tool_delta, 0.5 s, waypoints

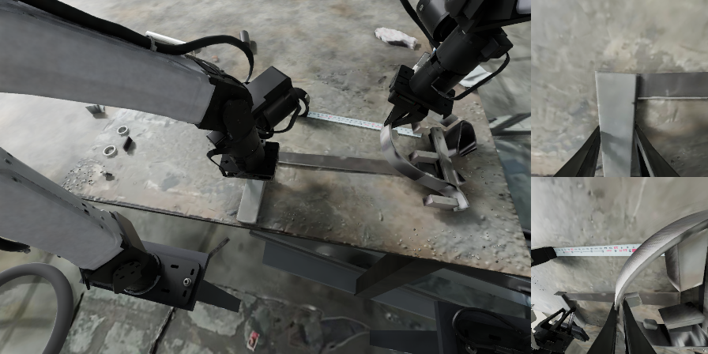R 207 382 347, -27 96 11, 85 29 -44, 6. L -64 437 279, 4 98 19, 98 -1 -19, 40. Camera 457, -9 85 52, 99 11 0

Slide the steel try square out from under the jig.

R500499500500500500494 L507471491500500500460
